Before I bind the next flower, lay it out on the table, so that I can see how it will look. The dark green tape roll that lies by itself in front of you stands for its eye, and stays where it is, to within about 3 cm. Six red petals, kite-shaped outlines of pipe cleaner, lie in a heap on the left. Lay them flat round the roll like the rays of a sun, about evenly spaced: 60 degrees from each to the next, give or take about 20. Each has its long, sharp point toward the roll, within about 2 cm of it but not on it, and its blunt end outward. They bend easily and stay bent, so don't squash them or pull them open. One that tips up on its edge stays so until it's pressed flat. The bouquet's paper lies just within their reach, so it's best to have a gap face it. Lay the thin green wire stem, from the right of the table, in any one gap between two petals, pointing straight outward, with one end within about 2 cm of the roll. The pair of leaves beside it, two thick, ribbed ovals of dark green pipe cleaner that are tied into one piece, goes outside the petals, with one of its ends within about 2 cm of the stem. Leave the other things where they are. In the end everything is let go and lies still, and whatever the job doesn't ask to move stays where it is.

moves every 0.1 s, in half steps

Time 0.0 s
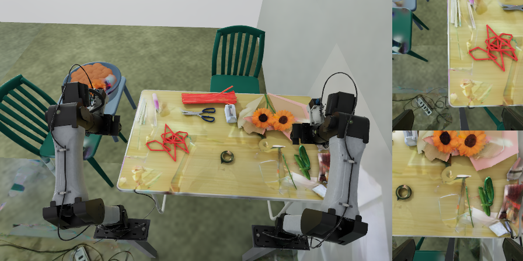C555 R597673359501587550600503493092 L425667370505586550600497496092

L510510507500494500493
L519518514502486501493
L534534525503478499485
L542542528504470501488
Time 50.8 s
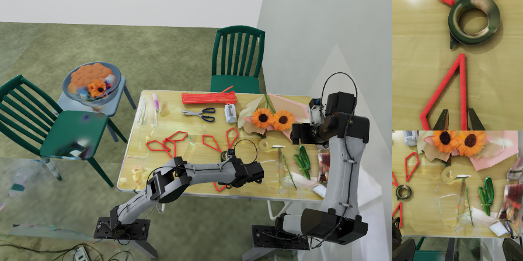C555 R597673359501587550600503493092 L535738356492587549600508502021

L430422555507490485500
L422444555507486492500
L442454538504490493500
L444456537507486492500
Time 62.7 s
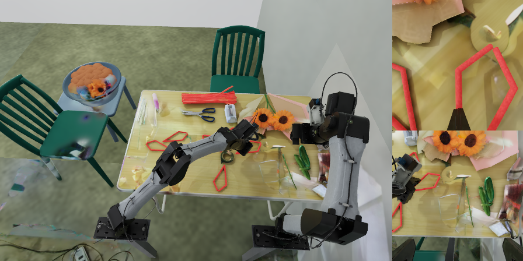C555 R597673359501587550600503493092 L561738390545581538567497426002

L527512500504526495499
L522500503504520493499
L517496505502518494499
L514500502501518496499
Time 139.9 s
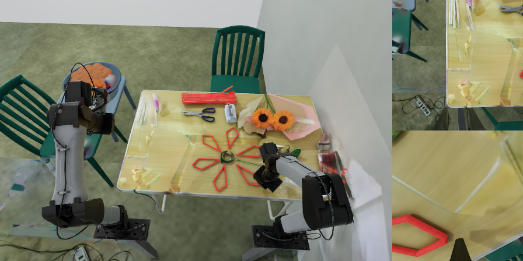C555 R571745343502600506564504423000 L427666370505586550600496496021

R500518494490500497500
R496516499490500497500
R492510506494500498500
R487504515
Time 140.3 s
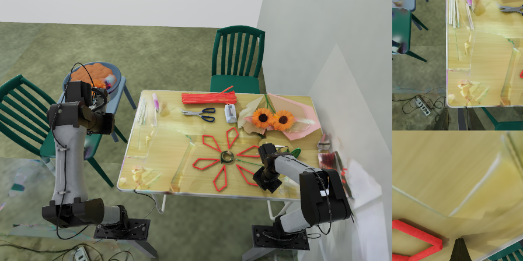C555 R571747341502600502564500423000 L427666370505586550600496496021

R483500522
R483498528
R486498525
R486498525
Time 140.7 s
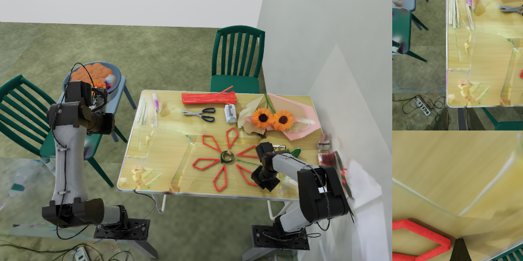C555 R570747343503600502564500424000 L427666370505586550600496496021

R483498526
R483498528
R486500523
R490500520
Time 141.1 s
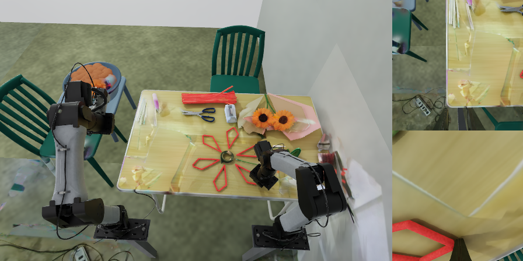C555 R568747345503600502564500424000 L427666370505586550600496496021

R491500516
R491500514
R491500514
R493500515
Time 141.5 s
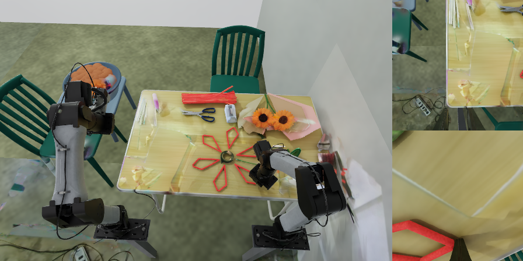C555 R568747345503600502564500423000 L427666370505586550600496496021

R494500511
R498500506
hold
hold
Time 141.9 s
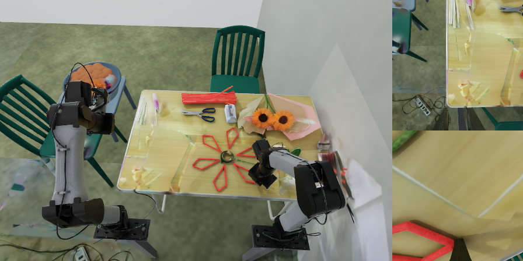C555 R567747346503600502564500423000 L427666370505586550600496496021

hold
R506498495
R511496491
R513484493508500501500
R514470494516500503500
R513444504530500505500
R513428511538498506500
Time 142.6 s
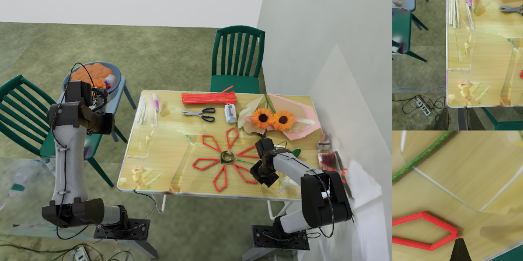C555 R567740349500599515563511423000 L427666370505586550600496496021

R513420511528498505520
R518422504512498502520
R523410507504490495532
R526388523509480492521
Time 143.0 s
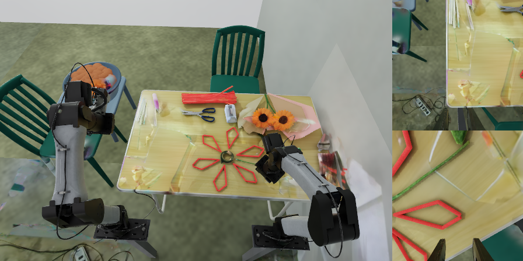C555 R570727350500598520564515425034 L427666370505586550600496496021

R533376527515468486530
R542376526516458482521
R552380521518452476529
R559382519519448474521
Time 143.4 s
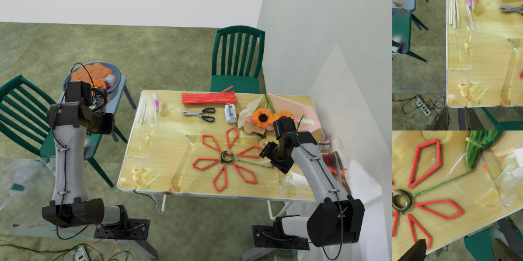C555 R576708354502597526577515438074 L427666370505586550600496496021

R562384516519446474510
R563384514519446474500
R563388512519444474500
R562390511519444474500
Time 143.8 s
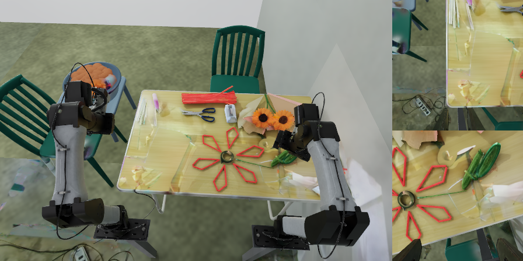C555 R587689358506593537590511458079 L427666370505586550600496496021

R554402509518442476500
R546412508517442480500
R530434503513446485500
R518452504512452487500
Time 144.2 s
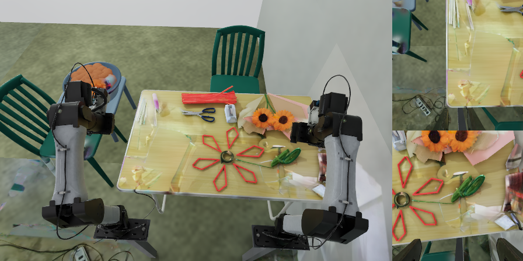C555 R597675360506588548598504481079 L427666370505586550600496496021

R503476499506464494500
R497488495503476497500
R495496494500486500500
R496498492499492502500
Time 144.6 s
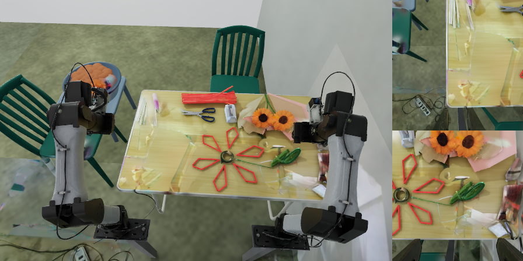C555 R598674361503587550600502492079 L427666370505586550600496496021

R498498493
R499496491
R500496494
R499496496
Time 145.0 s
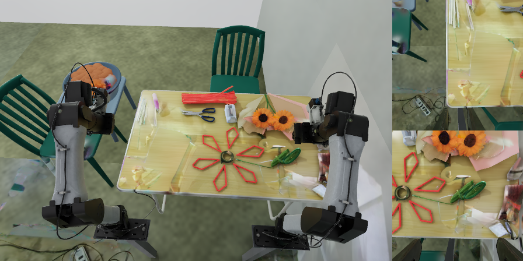C555 R598674360501587549600503493079 L427666370505586550600496496021

R499498497
hold
hold
hold
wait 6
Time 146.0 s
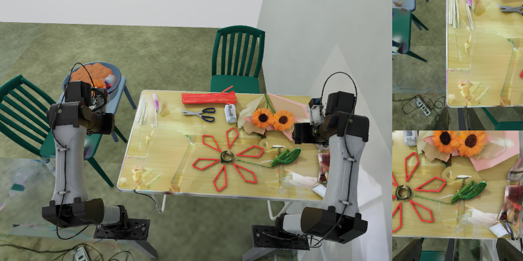C555 R598673360500587550600503494079 L427666370505586550600496496021

hold
hold
hold
hold
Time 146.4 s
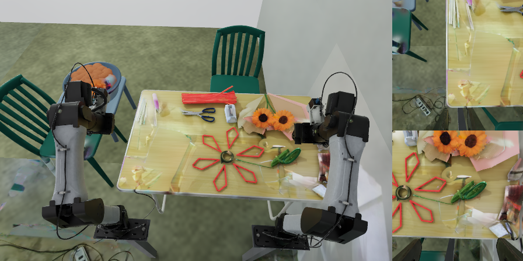C555 R598673360500587550600503494079 L427666370505586550600496496021

hold
hold
hold
hold
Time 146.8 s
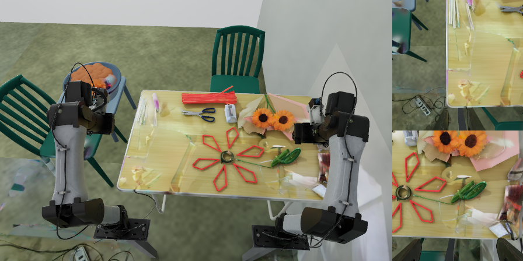C555 R597673360500587550600503494079 L427666370505586550600496496021

done
